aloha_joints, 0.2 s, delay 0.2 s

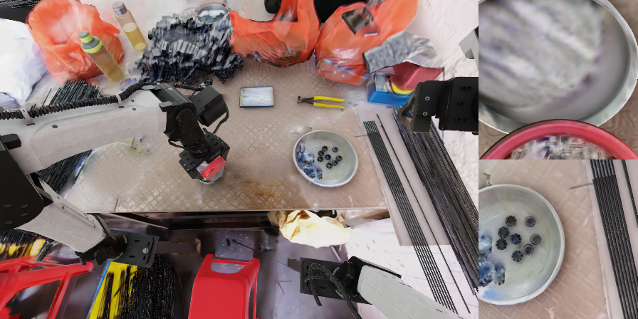R joints -13 77 98 -83 -5 -12, 279 -348 306, 47 -1 -88, 0 -100 2, 94. L joints -38 105 76 -60 13 -87, 242 66 71, -12 -18 -98, 75 -66 3, 77. Camera 42 -73 593, 40 11 -91, 13 -99 -6
[-0.666, 1.833, 1.334, -1.051, 0.221, -1.517, 0.82, -0.221, 1.347, 1.711, -1.450, -0.095, -0.202, 1.00]

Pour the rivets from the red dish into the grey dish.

[-0.685, 1.839, 1.331, -1.079, 0.255, -1.535, 0.38, -0.221, 1.347, 1.711, -1.450, -0.095, -0.202, 1.00]
